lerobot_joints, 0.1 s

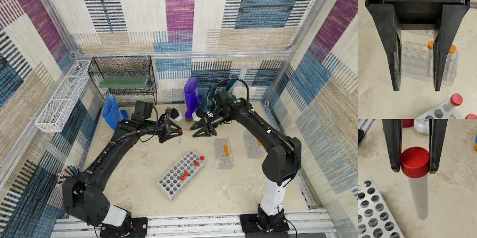R joints 22 109 104 -65 -61 -68, 328 -14 254, -18 87 -46, 98 20 -2, 35. L joints -21 85 79 -39 48 36, 313 53 285, 17 -87 -47, -98 -20 2, 20. Camera -107 58 887, 63 -1 -78, -3 -100 -1
{"right_j1.pos": 21.6, "right_j2.pos": 109.2, "right_j3.pos": 104.0, "right_j4.pos": -64.7, "right_j5.pos": -60.7, "right_j6.pos": -67.6, "right_grip.pos": 38, "left_j1.pos": -21.1, "left_j2.pos": 85.0, "left_j3.pos": 79.4, "left_j4.pos": -39.0, "left_j5.pos": 48.4, "left_j6.pos": 36.3, "left_grip.pos": 22}

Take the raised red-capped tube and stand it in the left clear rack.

{"right_j1.pos": 22.2, "right_j2.pos": 109.1, "right_j3.pos": 104.4, "right_j4.pos": -64.8, "right_j5.pos": -58.6, "right_j6.pos": -66.9, "right_grip.pos": 39, "left_j1.pos": -21.1, "left_j2.pos": 85.1, "left_j3.pos": 79.5, "left_j4.pos": -38.9, "left_j5.pos": 48.1, "left_j6.pos": 36.3, "left_grip.pos": 17}
